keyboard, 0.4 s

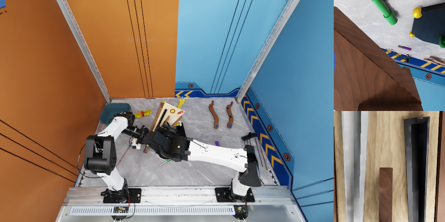R -15 570 398, -2 28 96, -86 -49 12, 9. L -91 723 388, 86 49 -15, 0 29 96, 33. Camera 876, -1 76 64, 100 1 0

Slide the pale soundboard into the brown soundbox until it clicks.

R> d2 r2 x9 L> d1 k1 x33
